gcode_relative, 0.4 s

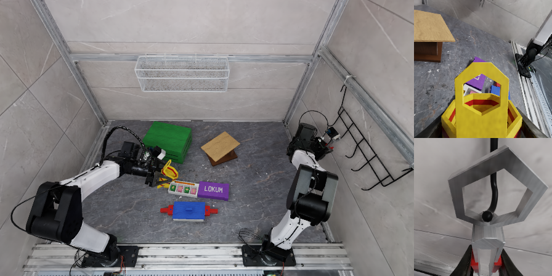R 375 -598 210, 19 -94 -27, -98 -20 -1, 24. L 273 93 163, 0 -94 -34, -93 -13 35, 67. Camera -138 -54 877, 65 -1 -76, -1 -100 1

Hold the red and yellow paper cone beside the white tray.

T1 G91 G1 X0.3 Y0.4 Z-7.4 A0.0 B0.0 C0.0 S20.2
T2 G91 G1 X0.0 Y0.0 Z0.0 A0.0 B0.0 C0.0 S60.4
